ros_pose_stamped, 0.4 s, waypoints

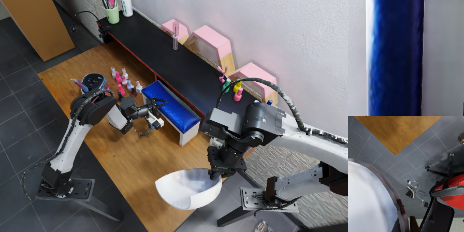R 8 -148 360, -34 26 -90, -1 -96 -27, 10. L 404 29 150, 36 -93 -1, -3 0 -100, 51. Camera -174 -31 965, 54 2 -84, 5 -100 1
right_pose: {position: {x: 0.0076, y: -0.1478, z: 0.3600}, orientation: {x: -0.976, y: -0.020, z: 0.171, w: 0.136}}
right_gripper: {position: 0.0098}
left_pose: {position: {x: 0.4043, y: 0.0286, z: 0.1503}, orientation: {x: -0.141, y: 0.695, z: -0.694, w: 0.122}}
left_gripper: {position: 0.0506}

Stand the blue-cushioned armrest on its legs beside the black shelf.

right_pose: {position: {x: 0.0076, y: -0.1477, z: 0.3601}, orientation: {x: -0.976, y: -0.020, z: 0.171, w: 0.137}}
right_gripper: {position: 0.0000}
left_pose: {position: {x: 0.4071, y: 0.0356, z: 0.1196}, orientation: {x: -0.173, y: 0.699, z: -0.682, w: 0.126}}
left_gripper: {position: 0.0106}
